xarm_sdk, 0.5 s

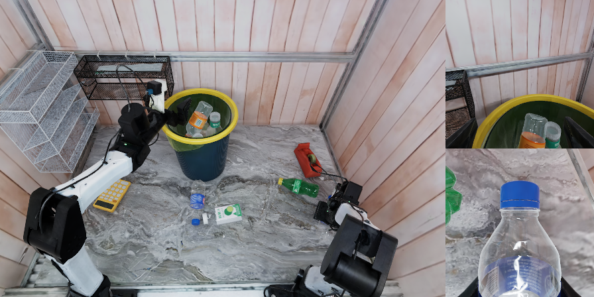R 248 -455 24, 35 -18 -92, -45 -89 1, 56. L 514 81 373, 87 -49 10, -49 -87 0, 90. Camera -119 -50 874, 64 -2 -77, -2 -100 1
right.set_servo_cartesian([248.4, -455.5, 23.8, 179.5, -23.2, -26.6])
right.set_gripper_position(528)
left.set_servo_cartesian([514.1, 81.1, 373.0, 0.4, -84.5, 150.4])
left.set_gripper_position(843)

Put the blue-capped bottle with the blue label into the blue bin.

right.set_servo_cartesian([262.2, -430.2, 103.8, 181.2, -30.5, -22.9])
right.set_gripper_position(283)
left.set_servo_cartesian([453.7, 97.8, 387.7, -3.6, -86.8, 153.0])
left.set_gripper_position(850)
